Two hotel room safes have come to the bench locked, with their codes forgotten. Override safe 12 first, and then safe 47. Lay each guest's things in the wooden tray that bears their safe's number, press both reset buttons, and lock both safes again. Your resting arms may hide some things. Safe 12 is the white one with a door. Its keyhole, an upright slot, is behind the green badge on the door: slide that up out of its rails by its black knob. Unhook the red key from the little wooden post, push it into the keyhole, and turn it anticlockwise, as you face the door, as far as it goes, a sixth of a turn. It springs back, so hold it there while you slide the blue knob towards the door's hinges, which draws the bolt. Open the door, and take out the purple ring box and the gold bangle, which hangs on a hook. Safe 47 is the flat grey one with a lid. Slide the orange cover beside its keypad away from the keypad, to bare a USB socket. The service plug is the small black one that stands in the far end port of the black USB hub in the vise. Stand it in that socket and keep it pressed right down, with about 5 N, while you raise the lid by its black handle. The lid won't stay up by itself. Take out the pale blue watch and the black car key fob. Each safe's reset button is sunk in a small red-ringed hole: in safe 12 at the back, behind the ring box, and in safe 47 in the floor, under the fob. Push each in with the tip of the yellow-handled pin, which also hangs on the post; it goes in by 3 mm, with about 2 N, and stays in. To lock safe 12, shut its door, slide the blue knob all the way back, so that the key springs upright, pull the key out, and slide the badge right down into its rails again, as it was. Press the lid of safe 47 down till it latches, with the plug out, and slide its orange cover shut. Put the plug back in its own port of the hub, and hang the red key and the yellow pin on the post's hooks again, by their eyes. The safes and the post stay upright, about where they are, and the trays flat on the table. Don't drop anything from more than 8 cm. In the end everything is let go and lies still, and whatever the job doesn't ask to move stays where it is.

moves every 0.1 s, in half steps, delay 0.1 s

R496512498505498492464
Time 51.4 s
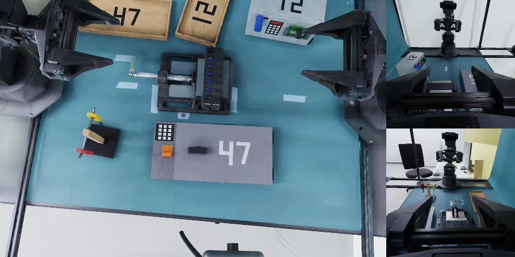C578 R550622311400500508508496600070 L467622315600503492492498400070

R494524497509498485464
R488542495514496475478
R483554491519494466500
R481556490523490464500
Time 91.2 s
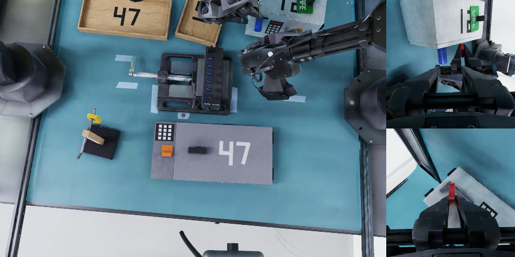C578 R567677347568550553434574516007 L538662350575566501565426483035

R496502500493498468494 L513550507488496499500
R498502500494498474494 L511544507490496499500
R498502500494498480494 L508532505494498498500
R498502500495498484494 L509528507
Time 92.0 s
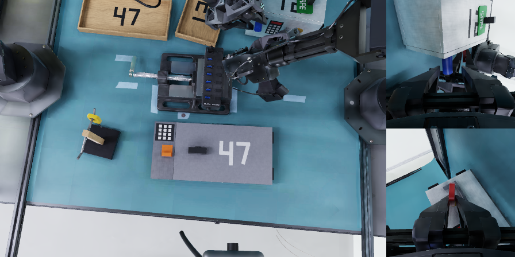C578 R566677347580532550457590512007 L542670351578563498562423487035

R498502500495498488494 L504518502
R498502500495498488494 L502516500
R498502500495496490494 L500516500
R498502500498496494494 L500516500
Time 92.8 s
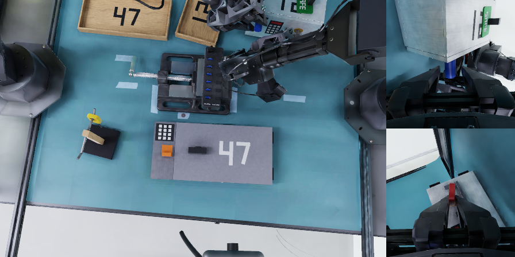C578 R566677347583526550464593511007 L543672351577564498563423487035

hold
hold
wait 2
L500498500500500500475
L500498500500500500475
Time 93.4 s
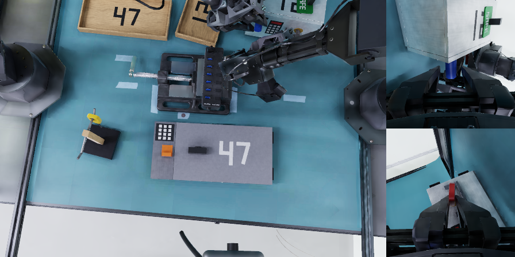C578 R566677347583526550464593511007 L543672351577564498563423488030

L500502500500500502486
L500502500500500502494
L500500502500500500494
L498500502500500500494
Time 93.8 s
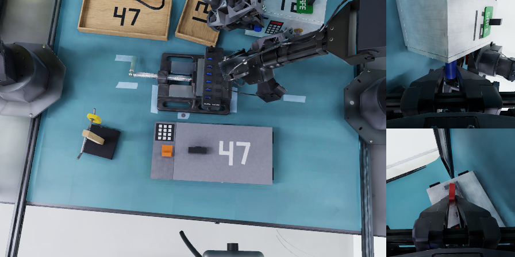C578 R566677347583526550464593511007 L543672351577564498563424488017

L506500498500500500504
L512502497
L514502497
L516500497
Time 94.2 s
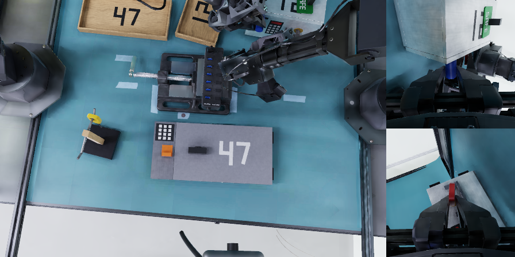C578 R566677347583526550464593510007 L544672351577564498563424488017

L516500497
L516502497
L510498499
L504500498
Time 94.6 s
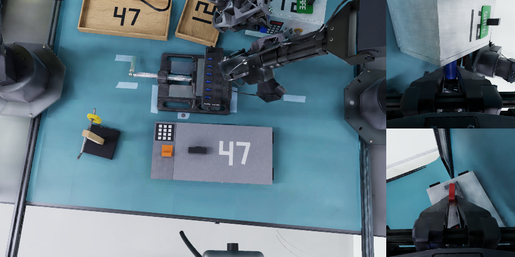C578 R566677347583526550464593510007 L546672350577564497564424488017

L504502500
L504502500
L504502500
L504500500
L504500500
L504502500
L504500500
L504502500
L504500500
R498502500498496498540 L504500500500500500518
R498502500498496500540 L504500500500500500518
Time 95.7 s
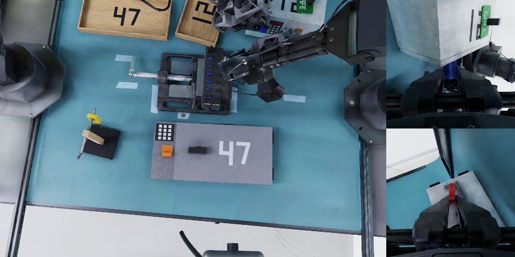C578 R566677347582526550464593510012 L546672350576564497564424488019

R500500498498498500533 L504498498500500498512
R502500496498500498513
R502498496
R502498496
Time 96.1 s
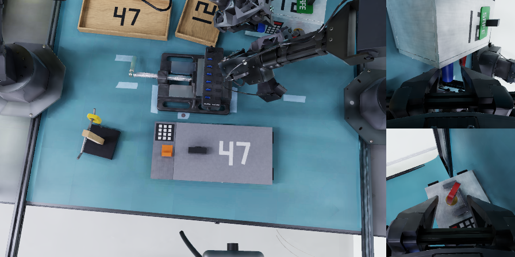C578 R566678348582526551464593509050 L547672351577564498563423488033

hold
hold
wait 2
R501494490503500510500 L480486500
R502488480503500518500 L460472501
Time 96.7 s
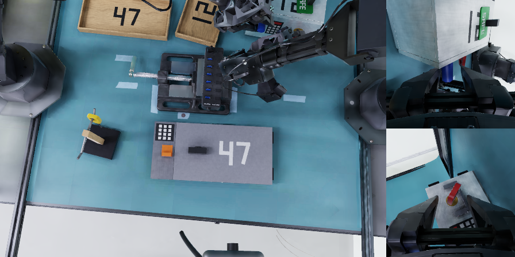C578 R566678347582527550465593509050 L547672351577564498563423488033

R500482470504498528500 L442450501502502500500
R497480466506498530500 L434432501
R497480464507498532500 L428434506504502500500
R498486476504498522500 L448456508
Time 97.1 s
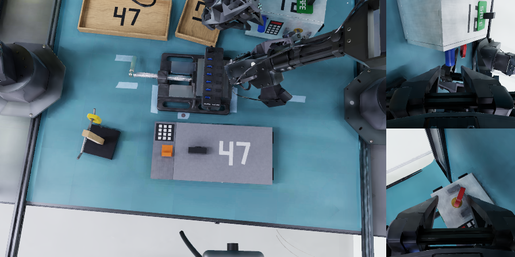C578 R567675342578536551452587512050 L538666349576564497564424486033

R496484478504500524500 L446464496506510503491
R498480476506500530500 L434470483511516507491
R496476472507500532500 L432462477513520507494
R492472473507498534500 L430464474517522509500
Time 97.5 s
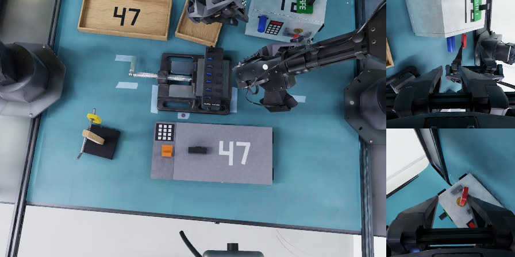C578 R567672338572545553440579514050 L529660347575566494564426478026

R490470475507498538500 L425470470519526510500
R490472479505500532500 L438476473515522509500
R488472481505502532500 L437480469515524511500
R487470483507504536500 L433482463517526513500
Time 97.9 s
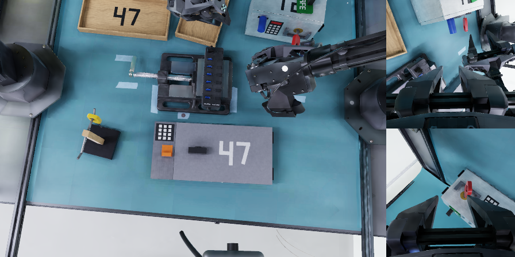C578 R566667334562556555426565517050 L518654342570571491563432462025

R489474485507502532500 L443484465515524511500
R487478487504510530500 L448492452517526511500
R485480489505518532500 L447502442519528512500
R485484493504514526500 L460504449515524509500
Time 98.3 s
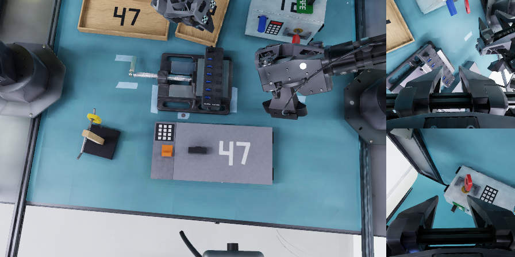C578 R565662332554564554417551522050 L508651336564576488560441446025

R484484497504518526500 L467516442515522511500
R482486499502524528500 L469524438517524511500
R482486501502522526500 L473526438515522511500
R482488503502524526485 L475526434515524511500
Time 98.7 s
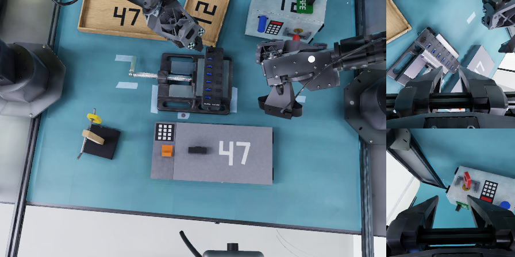C578 R564660330551570550414540532050 L503653326558580487553450432025

R480488504502528528485 L472530432517526513500
R480490504500524524491 L475528440515522511500
R480488506500526524500 L475528438515522511500
R480488504502530526500 L473532436517524513500
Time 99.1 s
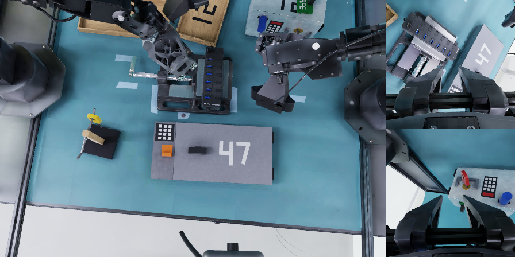C578 R562659331549575543416530545035 L500656314552584486545459420025

R482490505502526524500 L475532442515522513500
R482492505500528524500 L475536438515524513500
R480490506500530524500 L475538436517524515500
R480490506500526522500 L479536442515522513500
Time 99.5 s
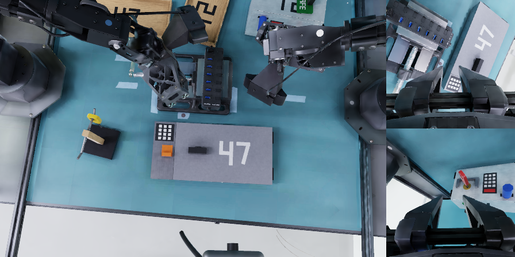C578 R561658331547580536421521558035 L496660303546588487534469411025

R481490508500528522500 L481534439517524513500
R481492508500532524500 L483532437519524510500
R481492510502528522500 L485528441517522509500
R481492510500528524500 L483526435517522511500
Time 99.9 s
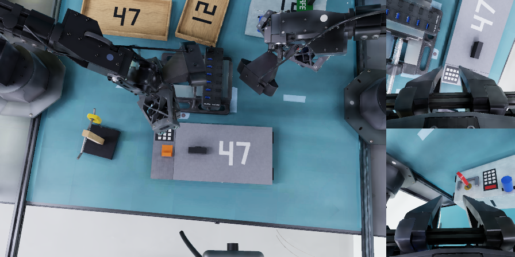C578 R560657331545585528430513570035 L492665292538592490521481404025

R479492508500532524500 L483528435517524511500
R481490508500528522500 L485528441517522511500
R479490510500532524500 L485526437517522509500
R479490510500538526500 L482530433517522511500
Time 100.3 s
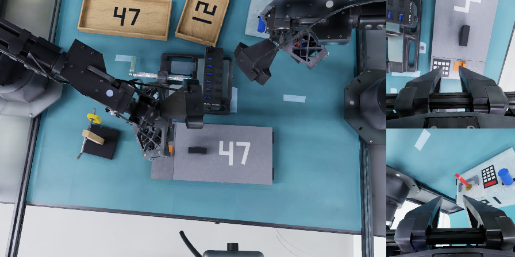C578 R559657332540589521441508580035 L488669281532595494507491401025

R481490510500528522500 L488522451513516507500
R479492510500528522500 L491516465510512505500
R477490510502536524500 L496514474508508505500
R477492512502544526500 L497512482506504503500
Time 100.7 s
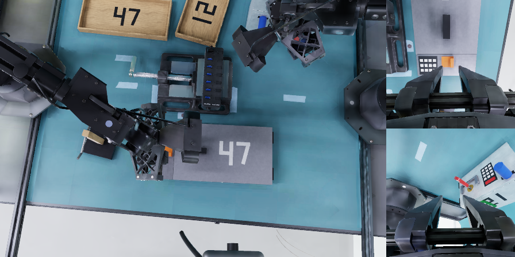C578 R558656333535593514456503590035 L486672273527596497497498400025

R477490514502544526500 L497508488
R475490516502544526500 L500506498
R475490514502544526500 L502504500
R475490516502546526500 L502504502
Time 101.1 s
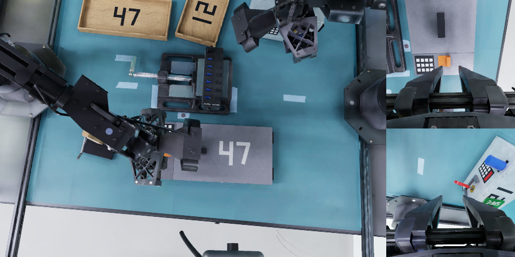C578 R557656334526596507480498598035 L485672271526596498494500400025

R475492516502546524500 L502504500
R479494518502546522500 L502504500
R479496518504548520500
R481498518503548518500
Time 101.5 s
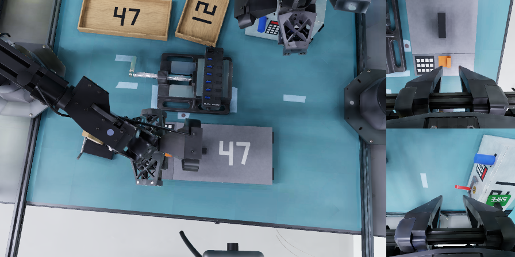C578 R554655336517599502507497600035 L485673271526597499495500400025

R481500516503546518500
R481498518503546516500
R481498518503548516500
R484500519503548514500
